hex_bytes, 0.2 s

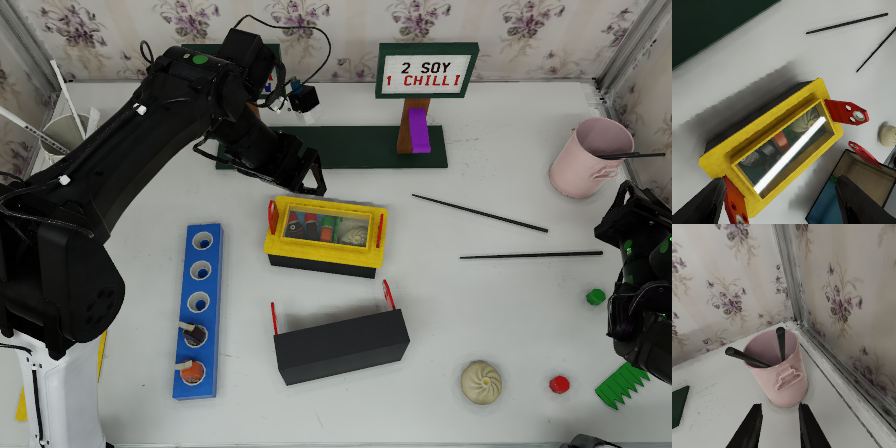R 428 558 364, 28 20 94, 91 25 -33, 24. L -57 577 397, 51 86 0, 71 -43 -56, 80. Camera 717, 0 87 49, 100 0 0

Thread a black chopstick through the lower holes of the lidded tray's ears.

8BB7FE8C2800800800B598038038058008008000A6
